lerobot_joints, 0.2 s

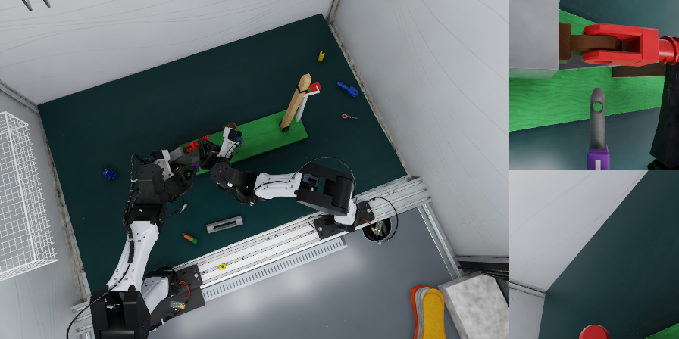R joints 55 111 57 39 39 67, 373 52 145, 94 27 -20, -2 -56 -83, 16. L joints -20 76 40 -9 28 -43, 302 110 121, 44 -65 -62, 0 -68 73, 10. Camera 9 12 1093, 23 -8 -97, -34 -94 0
{"right_j1.pos": 55.2, "right_j2.pos": 110.9, "right_j3.pos": 56.7, "right_j4.pos": 39.2, "right_j5.pos": 38.6, "right_j6.pos": 67.3, "right_grip.pos": 17, "left_j1.pos": -20.3, "left_j2.pos": 76.3, "left_j3.pos": 40.5, "left_j4.pos": -8.7, "left_j5.pos": 27.7, "left_j6.pos": -43.4, "left_grip.pos": 11}

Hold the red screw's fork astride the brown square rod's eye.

{"right_j1.pos": 55.1, "right_j2.pos": 110.8, "right_j3.pos": 56.6, "right_j4.pos": 38.7, "right_j5.pos": 38.5, "right_j6.pos": 67.2, "right_grip.pos": 0, "left_j1.pos": -20.2, "left_j2.pos": 76.3, "left_j3.pos": 40.4, "left_j4.pos": -8.7, "left_j5.pos": 28.0, "left_j6.pos": -43.2, "left_grip.pos": 0}
